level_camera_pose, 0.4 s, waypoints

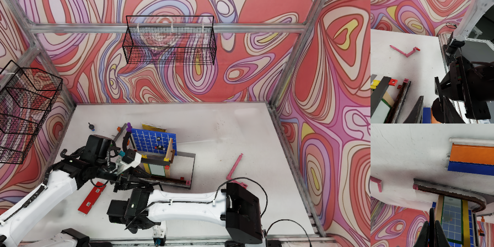R -72 731 259, 18 83 53, -98 18 5, 6. L -130 645 293, 93 35 -9, -3 -16 -99, 24. Camera 872, 0 77 64, 100 0 0
R482683315518583553402518505006 L467661323593535491497484401024

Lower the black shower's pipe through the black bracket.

R482683315519582554402519506000 L468660322594533489493486401023
